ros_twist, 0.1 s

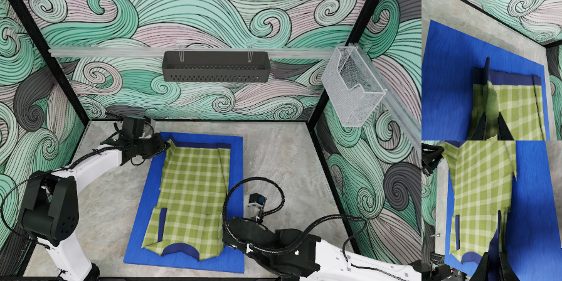R 140 -107 202, 60 43 -68, -9 -81 -59, 11. L 460 110 163, 55 -52 -65, -1 -78 62, 12. Camera -117 -55 885, 64 0 -77, 0 -100 1

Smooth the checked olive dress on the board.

right_twist: {linear: {x: -0.001, y: 0.004, z: 0.001}, angular: {x: 0.00, y: -0.03, z: 0.00}}
right_gripper: {position: 0.000}
left_twist: {linear: {x: 0.009, y: -0.008, z: 0.052}, angular: {x: -0.08, y: -0.16, z: -0.02}}
left_gripper: {position: 0.000}
